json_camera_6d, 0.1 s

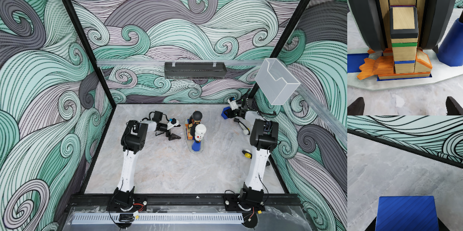R 423 -32 1099, -29 -11 95, 93 -27 25, 52. L 37 115 1002, 94 24 26, 0 75 -66, 98. Camera 869, 0 -66 -75
{"right": {"position": [0.423, -0.032, 1.099], "rotation": [-0.230, -0.956, -0.182, 0.930, -0.272, 0.248], "gripper": 0.052}, "left": {"position": [0.037, 0.115, 1.002], "rotation": [0.349, -0.622, -0.701, -0.005, 0.747, -0.665], "gripper": 0.098}}

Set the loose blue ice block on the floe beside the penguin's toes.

{"right": {"position": [0.424, -0.040, 1.089], "rotation": [-0.232, -0.955, -0.183, 0.929, -0.273, 0.249], "gripper": 0.010}, "left": {"position": [0.037, 0.110, 0.984], "rotation": [0.364, -0.700, -0.615, 0.023, 0.667, -0.745], "gripper": 0.098}}
